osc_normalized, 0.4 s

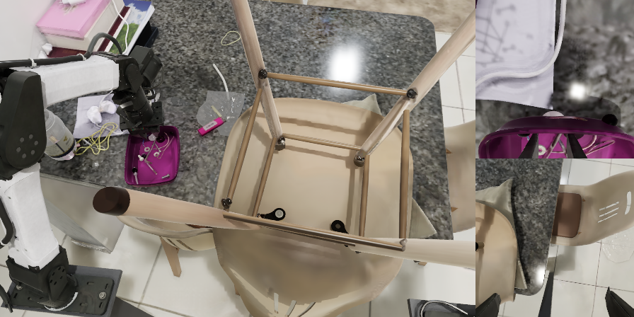R 276 -438 315, 50 2 -87, 2 -100 -1, 92. L 390 309 27, 11 3 -99, 24 -97 0, 23. Camera -93 -4 707, 53 10 -84, 11 -99 -5

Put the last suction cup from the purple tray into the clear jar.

[0.000, 0.000, 0.000, 0.000, 0.000, 0.000, -1.00, 0.015, 0.003, -0.063, 0.000, 0.000, 0.000, 0.49]
